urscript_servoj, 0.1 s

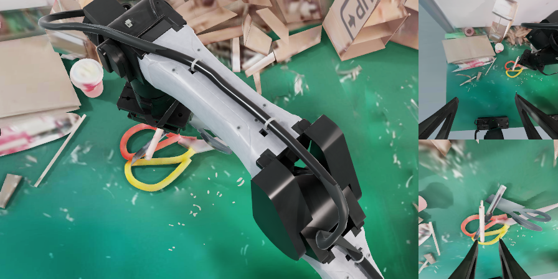R joints 39 140 132 -83 2 62, 371 60 76, 1 -3 -100, -39 -92 2, 31. L joints 12 76 99 -85 7 10, 271 267 314, 49 -2 -87, -1 -100 1, 92. Camera 53 14 803, 36 -3 -93, -7 -100 0
servoj([0.6722, 2.4387, 2.2951, -1.4440, 0.0390, 1.0793]) # right
rq_move(169) # right
servoj([0.2021, 1.3263, 1.7295, -1.4793, 0.1221, 0.1822]) # left
rq_move(0) # left

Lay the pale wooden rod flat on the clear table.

servoj([0.6859, 2.4920, 2.3332, -1.4316, 0.0134, 1.1260]) # right
rq_move(170) # right
